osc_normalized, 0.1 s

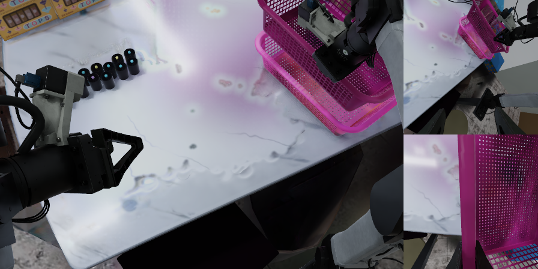R 309 -411 236, 32 -12 -94, 8 -99 15, 14. L 301 11 370, 15 -80 -58, -59 -54 60, 59. Camera 67 31 818, 38 -24 -89, -54 -84 0

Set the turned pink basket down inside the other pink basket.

[-0.002, -0.009, -0.024, -0.005, 0.009, -0.004, 1.00, 0.000, 0.000, 0.000, 0.000, 0.000, 0.000, -0.29]
